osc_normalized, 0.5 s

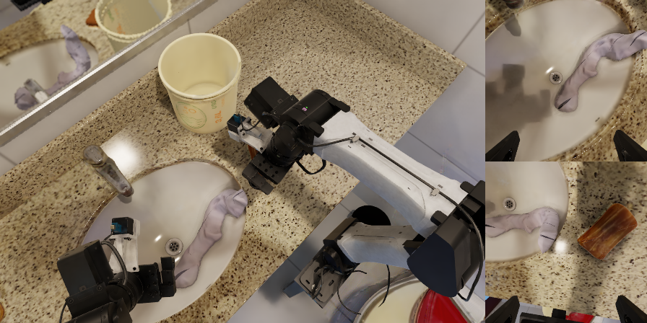R 235 -229 144, 21 8 -97, 15 -99 -5, 94. L 265 77 119, 30 -41 -86, -66 -74 12, 94. Camera 64 16 796, 30 -30 -90, -71 -71 0

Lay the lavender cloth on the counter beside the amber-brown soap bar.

[0.014, 0.031, -0.057, 0.069, 0.011, -0.048, -1.00, 0.013, 0.061, -0.035, 0.001, 0.035, -0.010, -0.99]
